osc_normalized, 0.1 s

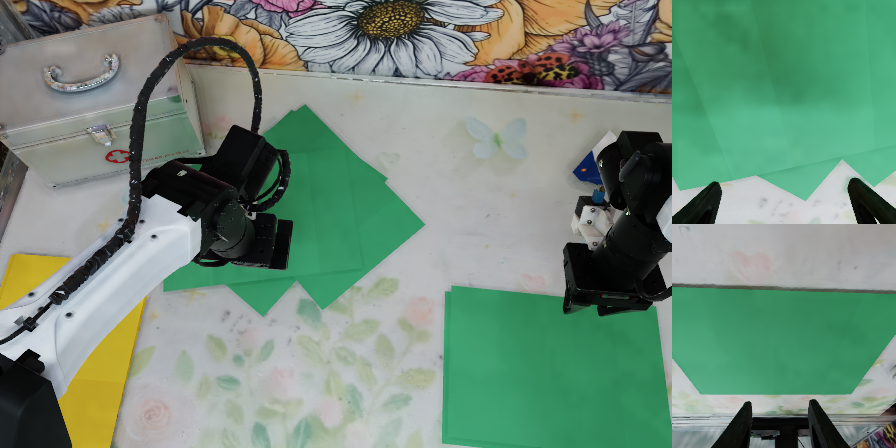R 349 -295 107, -25 0 -97, 0 -100 0, 40. L 407 151 72, 19 -2 -98, -2 -100 1, 92. Camera 149 3 772, 40 3 -92, 8 -100 0

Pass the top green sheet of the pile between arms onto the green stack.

[0.000, 0.000, 0.000, 0.000, 0.000, 0.000, 0.15, 0.006, -0.014, -0.002, 0.005, -0.006, 0.014, -1.00]
